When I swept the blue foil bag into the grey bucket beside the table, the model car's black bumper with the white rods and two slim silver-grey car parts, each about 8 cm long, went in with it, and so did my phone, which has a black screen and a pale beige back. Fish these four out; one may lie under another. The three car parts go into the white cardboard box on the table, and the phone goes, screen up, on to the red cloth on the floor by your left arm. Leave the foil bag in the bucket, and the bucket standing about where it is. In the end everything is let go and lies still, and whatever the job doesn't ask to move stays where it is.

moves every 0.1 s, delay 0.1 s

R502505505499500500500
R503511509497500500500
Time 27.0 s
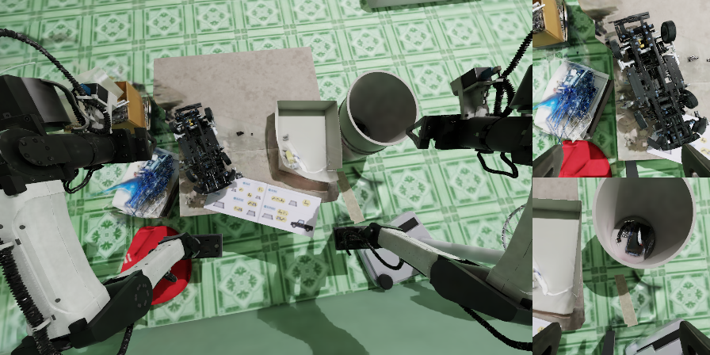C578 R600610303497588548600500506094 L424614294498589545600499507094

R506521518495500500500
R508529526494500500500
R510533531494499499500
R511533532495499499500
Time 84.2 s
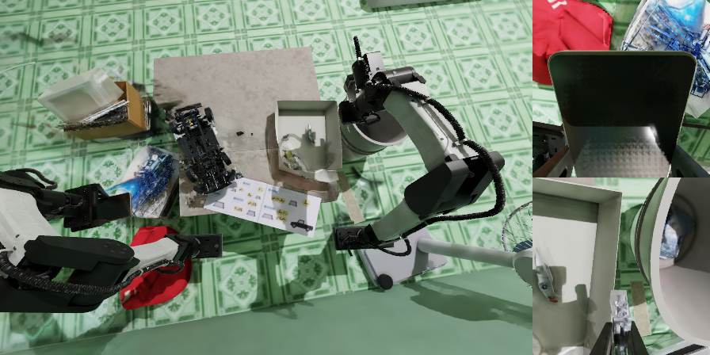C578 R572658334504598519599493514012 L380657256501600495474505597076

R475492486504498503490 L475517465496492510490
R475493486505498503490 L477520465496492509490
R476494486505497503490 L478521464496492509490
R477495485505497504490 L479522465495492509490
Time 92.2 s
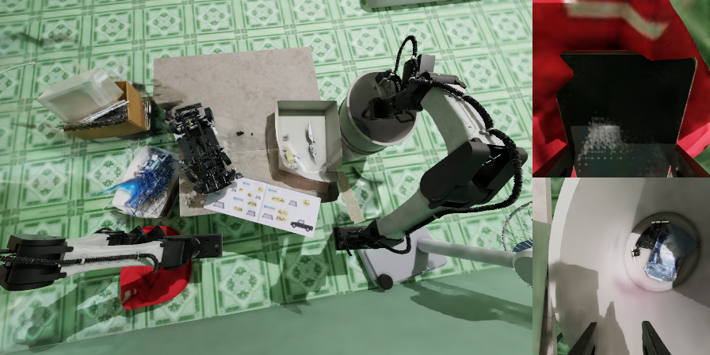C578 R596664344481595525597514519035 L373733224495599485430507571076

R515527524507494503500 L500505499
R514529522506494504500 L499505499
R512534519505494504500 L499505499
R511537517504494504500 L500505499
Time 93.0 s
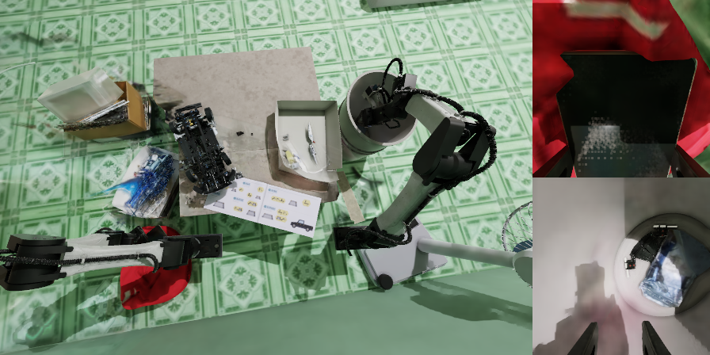C578 R602691351473594522594521526035 L373733224495599485430507571076

R504541508504495503500 L499505499
R503542506504495503500 L500505499
R502543505504495503500 L499505499
R501543505504495503500 L499505499
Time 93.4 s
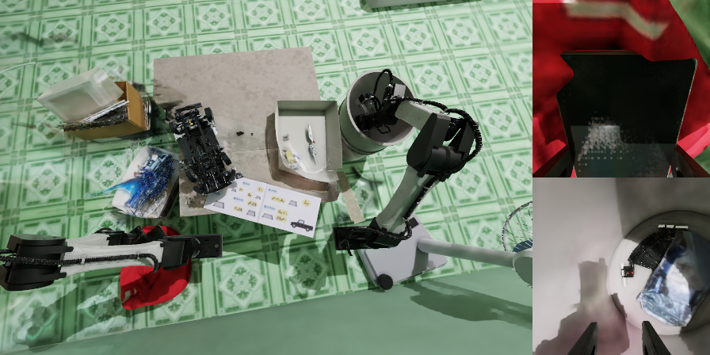C578 R602705352470593521593523529035 L373733224495599485430507571076

R500540505504495503500 L499505499
R500534505504496503500 L500505499
R500527506504497503500 L499505499
R501515507504497502500 L499505499
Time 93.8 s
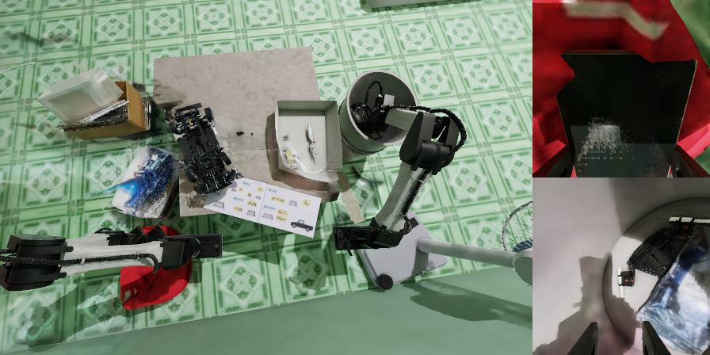C578 R600719352467592520591526532035 L373734224496599485430507571076

R501511508505498501500 L500505499
R501509509505498501500 L499505499
R501510509504498501500 L500505499
R500511506503498502500 L500504499
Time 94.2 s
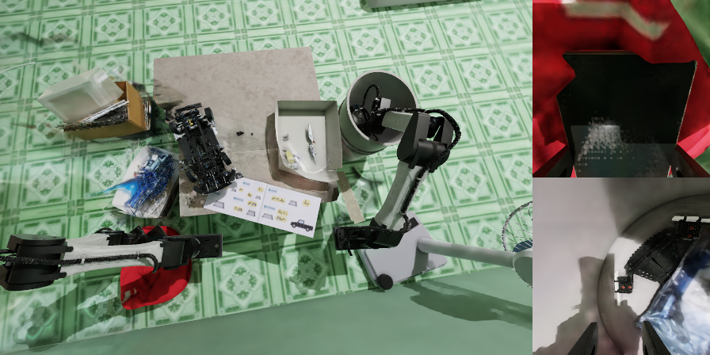C578 R600723352467592521591525532035 L373734224496599485430507571076

R499509506503498502500 L499504499
R499506509504498501500 L499504499
R499504510504498501500 L500504499
R500506510504498501500 L499504499
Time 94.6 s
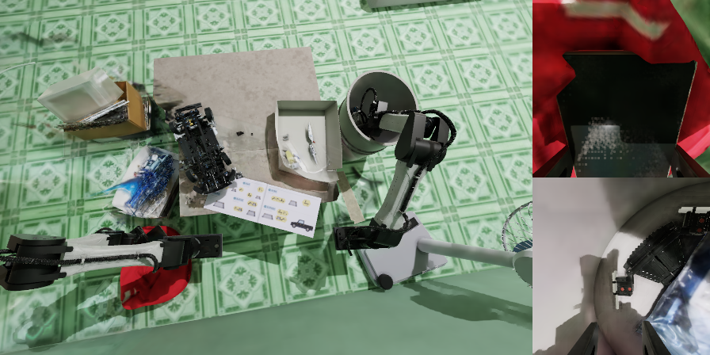C578 R600727351467592520591526532035 L373734224496599485430507571076

R501504509504498501500 L499504499
R501500509504498501500 L499504499
R501497509504498501500 L500504499
R501497509504498501500 L500504499
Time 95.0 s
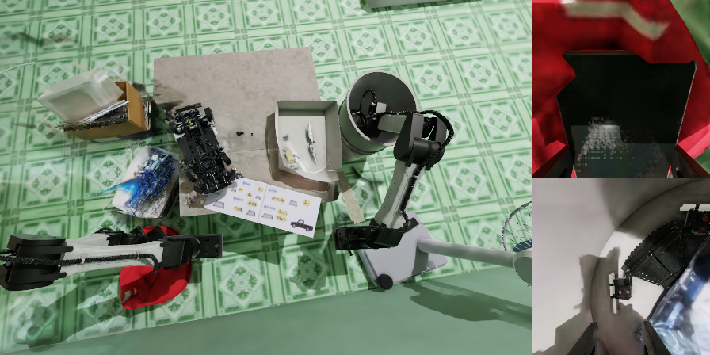C578 R600729351467592520591526532035 L373734224496599485430507571076

R501497509504498501500 L500504499
R501497509504498501500 L499504499
R501497508503498501500 L500504499
R501497508503498501500 L500504499
R501497508503498501500 L500503499
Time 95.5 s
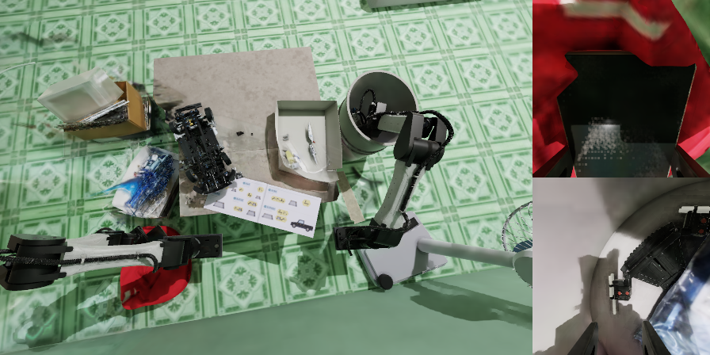C578 R600729352467592521591526532035 L373734224496599485430508571076

R501497507503498501500 L499503499
R501497507503498501500 L499503499
R501497507503498501500 L500503499
R501497507503498501500 L499503499
R501497507503498501500 L500503499
R500498506503499501500 L500503499
R500499504 L500503499
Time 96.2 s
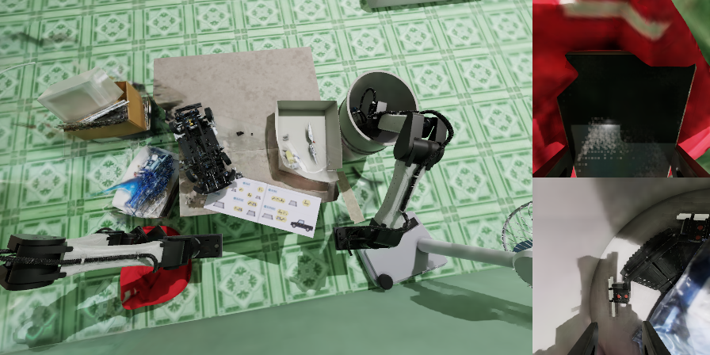C578 R600729353466592522591525534035 L373734224496599485430508571076

L500503499
L499503499
L499503499
R496508501 L500504500
R493515501 L501505500
